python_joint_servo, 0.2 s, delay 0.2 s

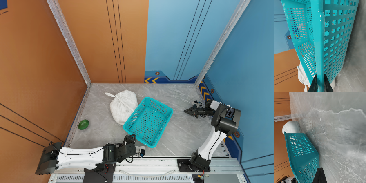R joints -27 121 78 -60 -59 -6, 371 -338 62, 32 81 -50, -29 -42 -86, 0. L joints -81 52 21 -14 -43 59, 150 86 106, 76 -41 -51, -43 28 -86, 11. Camera -115 63 880, 65 0 -76, 0 -100 0
right.servo_j([-0.479, 2.109, 1.369, -1.043, -1.030, -0.112])
right.gripper.move(0.000)
left.servo_j([-1.409, 0.903, 0.370, -0.241, -0.746, 1.033])
left.gripper.move(0.011)

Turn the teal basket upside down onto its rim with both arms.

right.servo_j([-0.482, 2.164, 1.374, -1.096, -1.107, -0.130])
left.servo_j([-1.003, 1.099, 0.387, 0.178, -0.137, 1.538])
left.gripper.move(0.000)
